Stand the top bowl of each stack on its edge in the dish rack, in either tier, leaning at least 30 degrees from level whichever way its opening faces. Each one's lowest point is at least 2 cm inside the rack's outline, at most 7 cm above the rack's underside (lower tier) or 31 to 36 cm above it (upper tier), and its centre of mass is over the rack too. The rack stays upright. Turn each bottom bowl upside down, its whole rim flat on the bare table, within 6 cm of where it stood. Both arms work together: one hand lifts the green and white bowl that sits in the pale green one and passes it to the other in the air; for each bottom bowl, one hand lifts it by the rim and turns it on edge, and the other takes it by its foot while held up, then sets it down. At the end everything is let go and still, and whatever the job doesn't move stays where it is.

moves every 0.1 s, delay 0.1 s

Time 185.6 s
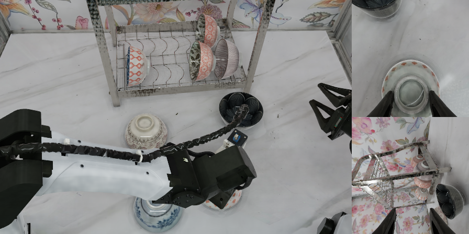C554 R579637364449510586495599485047 L525663325538580547577500437059

L501492499
L503483502
L505474504500501500500
L514466515503501501494
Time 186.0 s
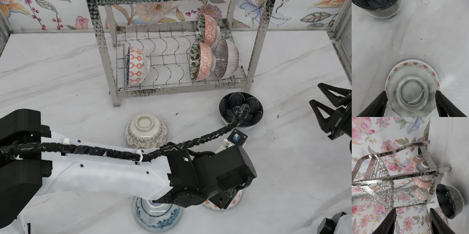C554 R579637364450510586495599485047 L525662325537580547577501437067

L521463523504502502494
L523472531505502504489
L521487536504502507492
L516499534503502509500
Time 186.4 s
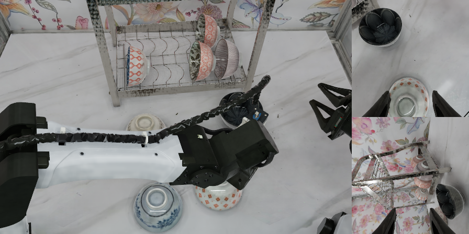C554 R579637364450510586495599485047 L535650332541576551576503435057

L517502534503502509492
L519499534504502507492
L520497534504502506500
L512499523502502504500
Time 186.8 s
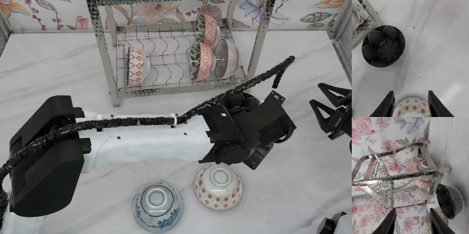C554 R579637364450510586495599485047 L542650343536576554575511435047

L508502520502502505492
L507503518501502505492
L511502520502501503500
L509503519501501503500
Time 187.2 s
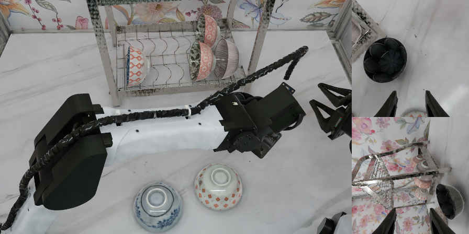C554 R579637364450510586495599485047 L546650349535575556573515434040

L505504516501500503500
L504502513
L503502511
L502502510500500502500
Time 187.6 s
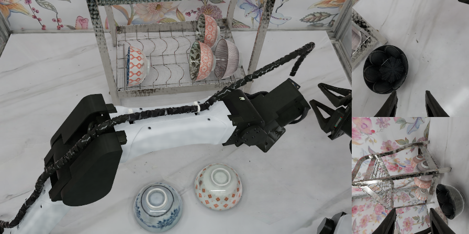C554 R579637364450510586495599485047 L549651353534575557573518433040

L503503511
L503503512500500502500
L502503511
L500503508
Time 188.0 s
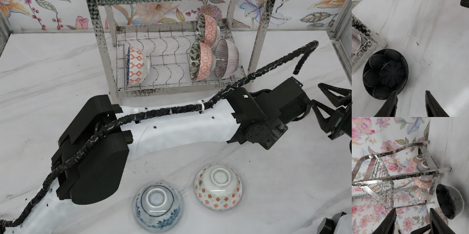C554 R579637364450510586495599485047 L551652355533575557572519433040

L499502506
L499500505
L500500504
L500500504
L500500505
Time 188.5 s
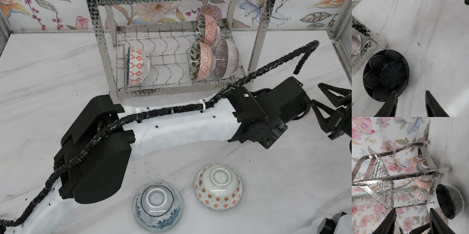C554 R579637364450510586495599485047 L551652356533575558572520433040

L499501504
L499501502
hold
L501501498
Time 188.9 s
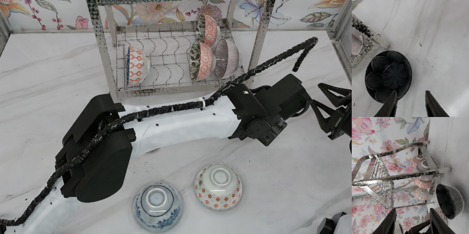C554 R579637364450510586495599485047 L550652358532575558572520434040

L502500498
L502500498
L502500498
L501500498
L501500498
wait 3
L502503501501501500500
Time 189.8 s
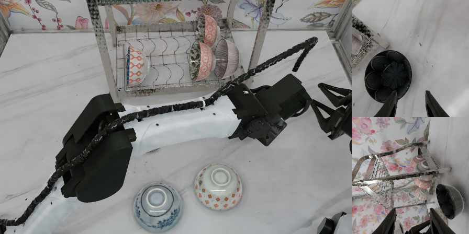C554 R579637364450510586495599485047 L550652357532575557572520434040

L504506504
L507513508502501499500
L510519513503501498500
L511522517503501498500
L509521518503501498500
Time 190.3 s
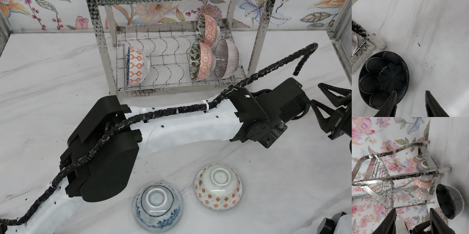C554 R579637364450510586495599485047 L552656359533575558571520433040

L507515517503501498500
L506509515503500497500
L506505513502500497500
L506505511
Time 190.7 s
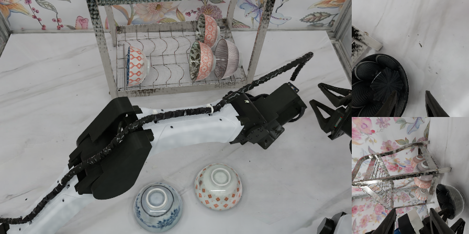C554 R579637364450510586495599485047 L553663362533575558571521433040

L505506511
L505505511
L505503511
L505501511502500498500
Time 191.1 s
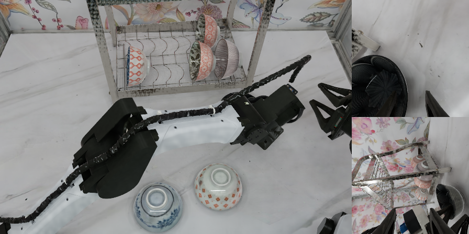C554 R579637364450510586495599485047 L554666364532575558571521433040

L504501510
L504499509
L503498508
L503497507
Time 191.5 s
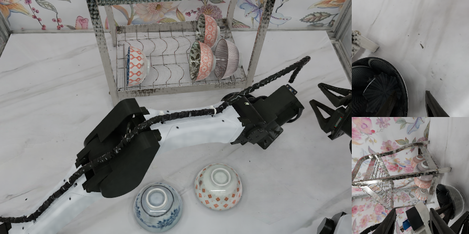C554 R579637364450510586495599485047 L554668365532575558571521433040

L502496506
L502496506
L502497506
L502497506
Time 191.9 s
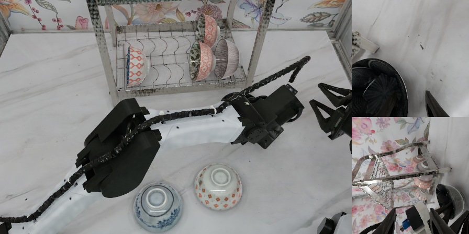C554 R579637364450510586495599485047 L555667365533574558571521433040

L501498504
L501499502
hold
hold
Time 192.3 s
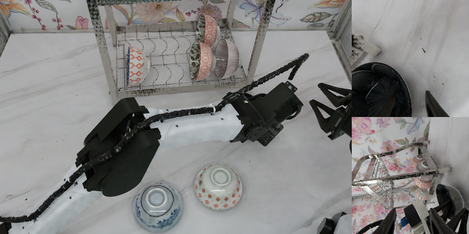C554 R579637364450510586495599485047 L555667367534573559572521433040

hold
hold
L500501499500500501460
L500501499500500501460
L500500499500500501484
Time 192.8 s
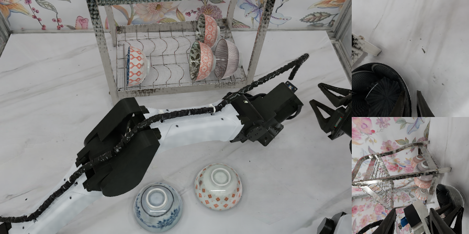C554 R579637364450510586495599485047 L555667367534573559572521433012

L499501498500500501494
L499501499500499501494
L499501499500499501494
L499497499
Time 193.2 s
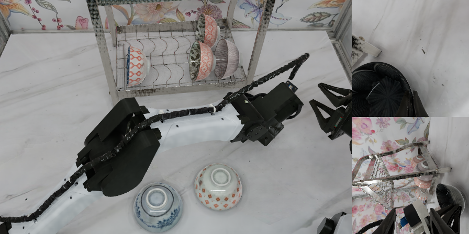C554 R579637364450510586495599485047 L555666367534573559572521433007

L498493499
L498483499499499497494
L497474499499498493494
L496466498498498486494
